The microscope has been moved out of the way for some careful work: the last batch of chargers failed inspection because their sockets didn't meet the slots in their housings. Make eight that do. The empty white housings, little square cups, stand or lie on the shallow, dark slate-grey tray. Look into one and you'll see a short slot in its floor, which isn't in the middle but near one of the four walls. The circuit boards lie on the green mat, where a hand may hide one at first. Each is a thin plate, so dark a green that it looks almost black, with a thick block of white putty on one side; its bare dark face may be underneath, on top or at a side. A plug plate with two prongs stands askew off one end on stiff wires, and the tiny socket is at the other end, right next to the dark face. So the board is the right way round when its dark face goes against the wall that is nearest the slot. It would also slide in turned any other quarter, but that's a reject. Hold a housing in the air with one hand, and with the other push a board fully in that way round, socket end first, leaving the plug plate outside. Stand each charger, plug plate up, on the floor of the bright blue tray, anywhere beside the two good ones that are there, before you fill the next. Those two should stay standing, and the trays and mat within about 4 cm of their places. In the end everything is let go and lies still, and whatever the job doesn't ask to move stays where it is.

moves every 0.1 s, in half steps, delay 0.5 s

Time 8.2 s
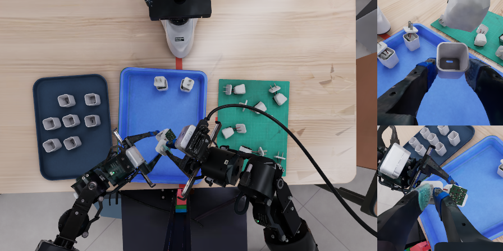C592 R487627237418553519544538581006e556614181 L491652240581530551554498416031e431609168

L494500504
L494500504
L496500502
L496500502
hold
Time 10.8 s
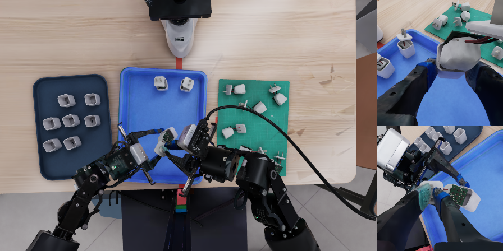C592 R488633236414549515541548577006e558613180 L491652241583531548550500413031e430608172

R509518518480502501496
R507520512488502499496
R508520508
R504514504
R504516504
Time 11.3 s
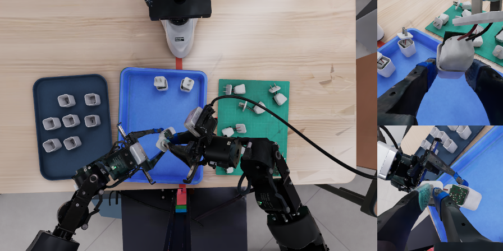C592 R489635239412546508539563567006e558613185 L491652241582531548551500414031e430608172

R504518504
R506518504
R504510502
R502506502
R502504502
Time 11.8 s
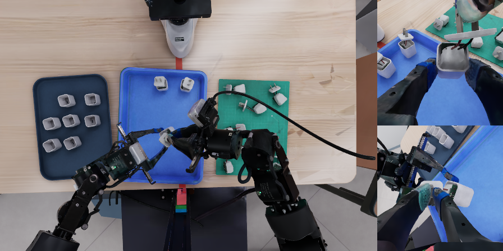C592 R490639241412547507540567563006e557613187 L491652241582530548551500414031e430608172

R502504502
R502504502
R502504502
R502504500
R502504500
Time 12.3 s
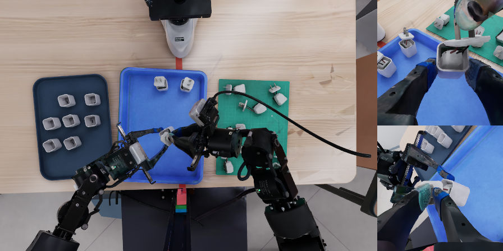C592 R490641241411546507539567563006e557613187 L490652242582531549551500414031e430608172

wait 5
R502502500500500500514
R502502500500500500514
R502500500500500500511
R498494500
R496492500
R496494500
R498496500
R506490502
